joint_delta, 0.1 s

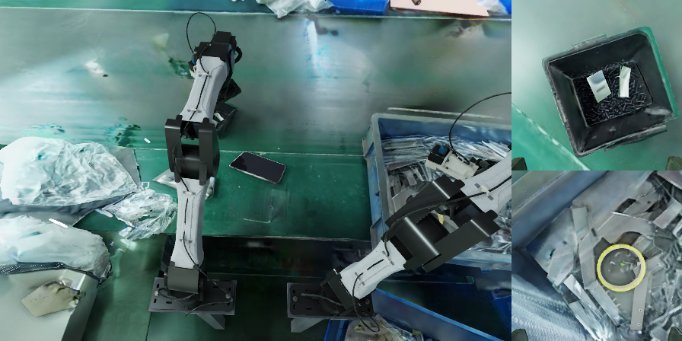R joints -58 102 103 -90 -13 -107, 204 -422 210, 20 13 -97, 75 -65 7, 92. L joints -6 139 141 -76 -15 -47, 527 163 144, 29 23 -93, 69 -73 3, 91. Camera -132 13 835, 52 2 -85, 4 -100 0

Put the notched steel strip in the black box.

R500500500500500500501 L500480480511497499501
